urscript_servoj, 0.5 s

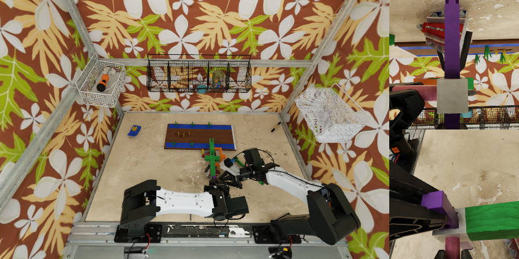R joints 22 79 38 -17 -60 -39, 200 -62 116, -10 90 -44, 97 -2 -26, 14. L joints -83 102 72 -47 -60 107, 191 -28 146, 87 0 -50, 2 100 3, 12. Camera -109 64 874, 63 0 -78, 0 -100 1
servoj([0.3917, 1.3783, 0.6552, -0.2882, -1.0460, -0.6772]) # right
rq_move(217) # right
servoj([-1.4408, 1.7799, 1.2558, -0.8157, -1.0463, 1.8705]) # left
rq_move(223) # left

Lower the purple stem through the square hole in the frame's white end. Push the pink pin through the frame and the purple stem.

servoj([0.2658, 1.3594, 0.7301, -0.5919, -1.1005, -0.9158]) # right
rq_move(173) # right
servoj([-1.4408, 1.7757, 1.2631, -0.8285, -1.0465, 1.8709]) # left
rq_move(169) # left
